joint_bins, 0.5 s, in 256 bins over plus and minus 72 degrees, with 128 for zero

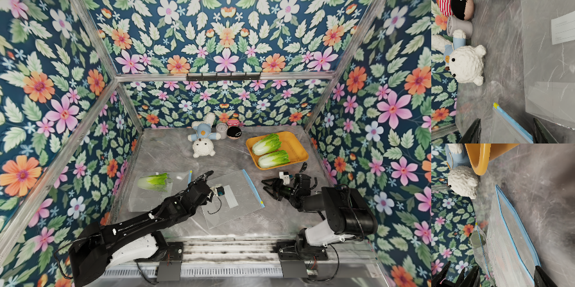R joints -4 88 15 35 -52 61, 282 -191 62, 52 76 -39, -26 -30 -92, 48. L joints -53 60 32 -14 -29 45, 245 120 143, 78 -20 -59, -62 -18 -76, 48. Camera -124 52 890, 64 1 -77, 0 -100 -1

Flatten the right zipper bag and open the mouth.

128 128 128 128 128 128 124 128 128 128 128 128 128 125
